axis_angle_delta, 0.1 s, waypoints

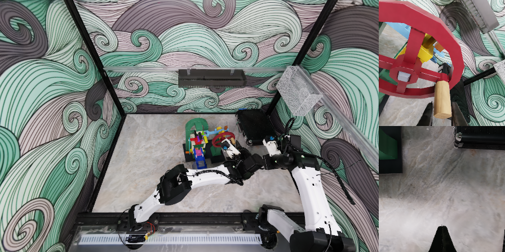R 235 -321 190, 46 6 -88, 14 -99 0, 0. L 320 -182 213, 98 -3 -18, 11 -68 73, 23. Camera -126 57 887, 64 0 -76, 0 -100 0

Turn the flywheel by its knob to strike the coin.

right position: 0.1 0.0 0.0; rotation: 0.53 -0.37 -0.77 0.3; gripper: 0.0
left position: 0.4 0.4 0.2; rotation: 0.81 -0.28 0.52 0.6; gripper: 2.2
